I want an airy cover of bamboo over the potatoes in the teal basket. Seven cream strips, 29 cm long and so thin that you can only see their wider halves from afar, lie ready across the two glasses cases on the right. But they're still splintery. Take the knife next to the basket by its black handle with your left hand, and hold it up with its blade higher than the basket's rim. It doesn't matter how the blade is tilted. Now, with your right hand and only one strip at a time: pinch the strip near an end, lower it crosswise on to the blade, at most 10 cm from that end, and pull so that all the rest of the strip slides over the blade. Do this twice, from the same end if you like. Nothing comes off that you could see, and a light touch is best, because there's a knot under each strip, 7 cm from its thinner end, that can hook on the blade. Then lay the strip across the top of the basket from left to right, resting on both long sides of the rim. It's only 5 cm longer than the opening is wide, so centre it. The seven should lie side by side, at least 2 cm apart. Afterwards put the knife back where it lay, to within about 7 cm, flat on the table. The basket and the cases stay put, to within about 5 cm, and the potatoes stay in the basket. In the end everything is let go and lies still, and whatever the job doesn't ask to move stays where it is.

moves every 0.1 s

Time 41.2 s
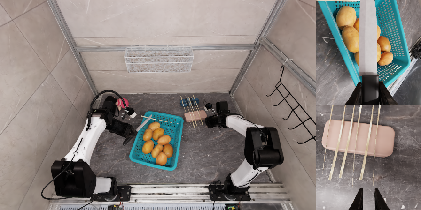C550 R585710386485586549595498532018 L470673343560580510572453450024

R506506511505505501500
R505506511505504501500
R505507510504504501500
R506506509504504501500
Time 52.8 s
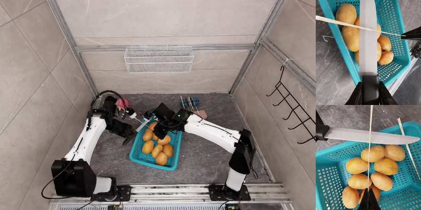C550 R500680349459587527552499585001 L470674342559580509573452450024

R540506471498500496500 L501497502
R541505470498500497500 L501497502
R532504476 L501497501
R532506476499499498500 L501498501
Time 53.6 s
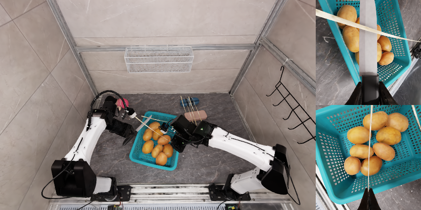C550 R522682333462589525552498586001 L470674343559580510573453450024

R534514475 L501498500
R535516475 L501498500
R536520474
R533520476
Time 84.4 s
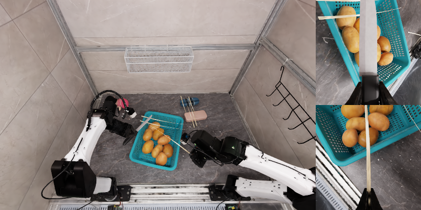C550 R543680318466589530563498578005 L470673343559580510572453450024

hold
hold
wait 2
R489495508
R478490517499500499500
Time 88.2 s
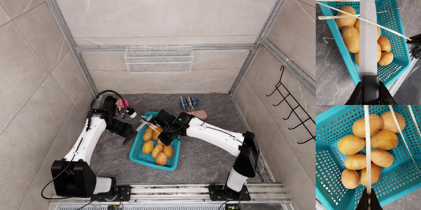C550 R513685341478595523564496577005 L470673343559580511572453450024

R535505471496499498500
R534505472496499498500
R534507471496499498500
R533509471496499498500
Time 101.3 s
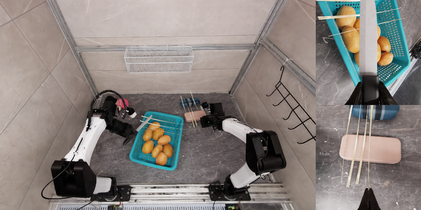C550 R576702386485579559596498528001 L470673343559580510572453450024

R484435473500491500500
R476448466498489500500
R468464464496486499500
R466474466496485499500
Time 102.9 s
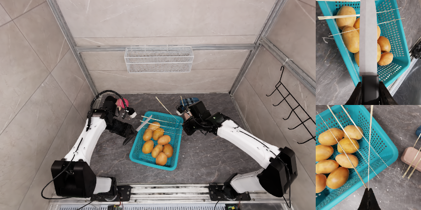C550 R536679358463582543572497569001 L470673343559580510572453450024

R475485484500493500500
R477488484499494500500
R476489483499493499500
R467486479499490499500
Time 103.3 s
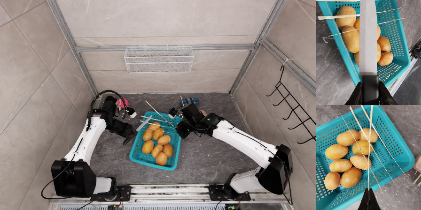C550 R526677352459583538565498576001 L470673343559580510572453450024

R476487484499493500500
R477487486499493499500
R476488486499493499500
R470487484499491499500
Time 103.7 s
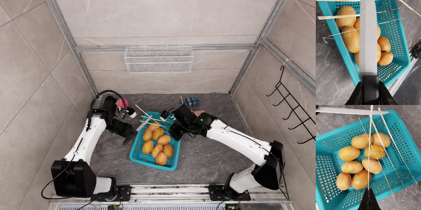C550 R516674347456583533557498582001 L470673343559580510572453450024

R477489486499493500500
R483492495499496499500
R487494502
R486494506
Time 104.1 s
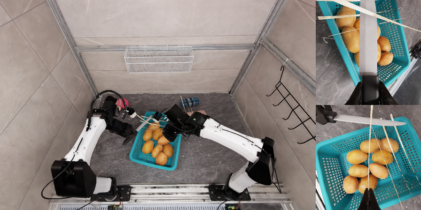C550 R509674345455584530553498585001 L470673343559580510572453450024

R488494505
R490493504
R492492503
R493492503
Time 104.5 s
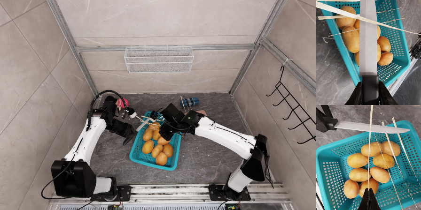C550 R505674347455584530552498585001 L470673343559580510572453450024

R493493503500499500500
R493493503
R494493502
R497493500
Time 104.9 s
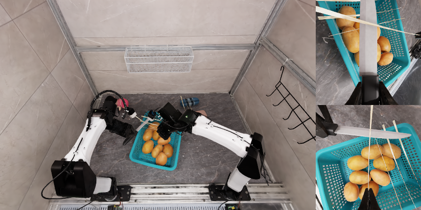C550 R503674348455584529552498585001 L470673343559580510572453450024

R499493499
R501493499
R501493499
R501493499
R501493499
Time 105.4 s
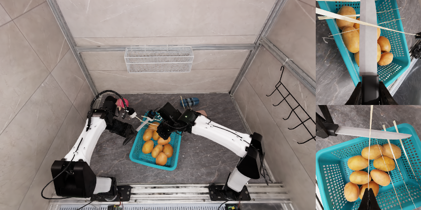C550 R503674348455585529552498585001 L470673343559580510572453450024

R501493499
R501495499
R501497499
hold
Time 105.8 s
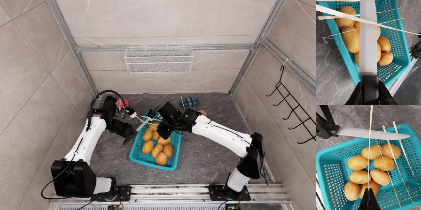C550 R503673348455585529552498585001 L470673343559580510572453450024

R500498500
R500498500
R499498500
R500498501
R500498500
R499498501
R500498501
R500498501
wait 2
R496499503500500501507
R492499506
R487500510
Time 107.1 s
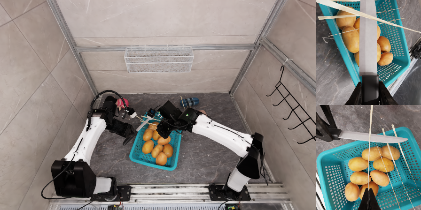C550 R502671349454583530552498585001 L470673343559580510572453450024

R484507512
R485514512
R486516511
R491516507498500497500
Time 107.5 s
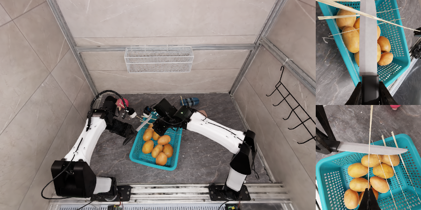C550 R497671352453583530552498585001 L470673343559580510572453450024

R496518504498500497500
R500521500497500496500
R502524499497500495500
R503527499496500494500
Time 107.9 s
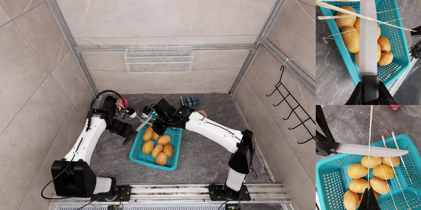C550 R496672352454583530552498586001 L470673343559580510572453450024

R504529498496500494500
R510527493496500494500
R516525488496500494500
R525519482496500495500
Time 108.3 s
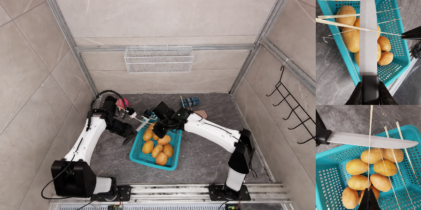C550 R499678351458586527551498586001 L470673343559580510572453450024

R532509476497500496500
R539509471497500495500
R540509470497501496500
R532510476497501496500
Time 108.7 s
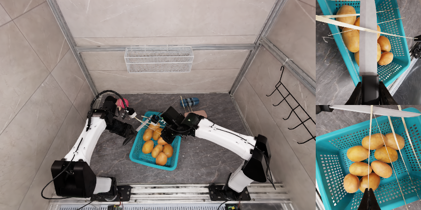C550 R510679343459587526551498586001 L470673343559580510572453450024

R532512476497501496500
R533515475498501496500
R536517473497500496500
R536516472498500497500
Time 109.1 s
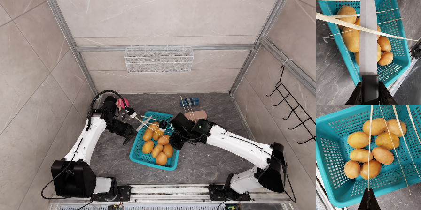C550 R520680335460588526551498586001 L470673343559580510572453450024

R536518473498501497500
R535520473498501497500
R534522474498501497500
R534524474498501497500
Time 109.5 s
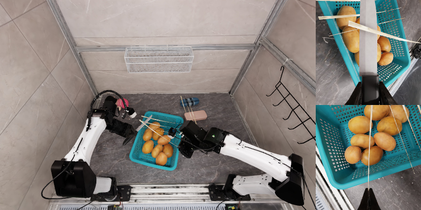C550 R531683327460588525551498586001 L470673343559580510572453450024

R531524477497501497500
R532524477498501498500
R533525475
R525521481498501498500
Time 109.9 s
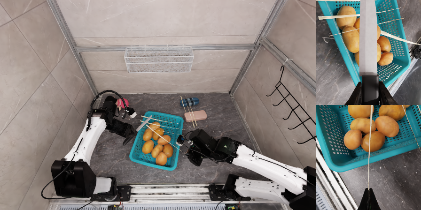C550 R540688320460588526551498586001 L470673343559580510572453450024

R522518484498501498500
R520517485498501498500
R514505489497501496500
R506488495496501496500
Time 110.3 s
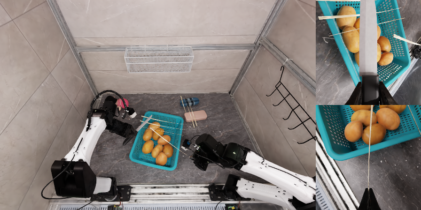C550 R545688317459587527550498586001 L470673343559580510572453450024

R497476502496502495500
R494470505496502495500
R500484501496502495500
R505498497496502495500
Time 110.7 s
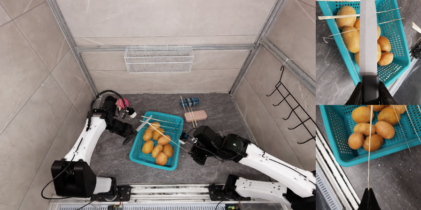C550 R541678319459588526550498586001 L470673343559580510572453450024

R509508495496502495500
R507508496497502495500
R505507497497502496500
R504506498498502497500
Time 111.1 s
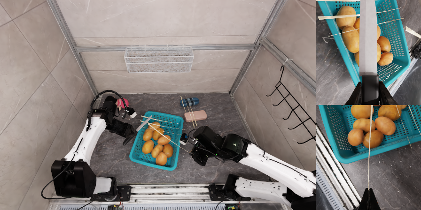C550 R543679319462589525551498586001 L470673343559580510572453450024

R503505498498501498500
R501504499
R501503499
R500503500
